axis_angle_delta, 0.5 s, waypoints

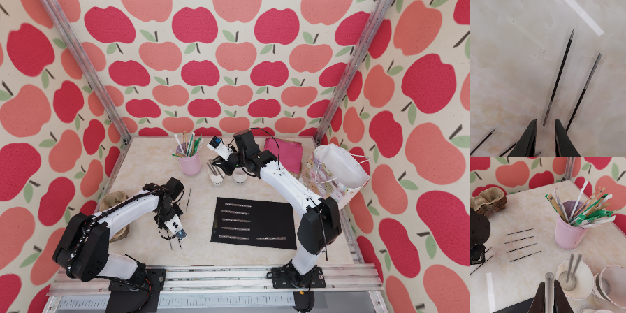R 370 16 253, 33 76 -56, 92 -40 -1, 7. L 194 195 43, -8 -7 -99, -64 77 0, 18. Camera -114 -48 890, 63 -2 -78, -1 -100 1

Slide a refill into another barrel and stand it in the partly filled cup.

right position: 0.0 0.0 0.0; rotation: -0.26 -0.81 0.53 0.4; gripper: 0.0
left position: -0.3 0.3 -0.1; rotation: 0.33 -0.10 -0.94 1.2; gripper: 1.9
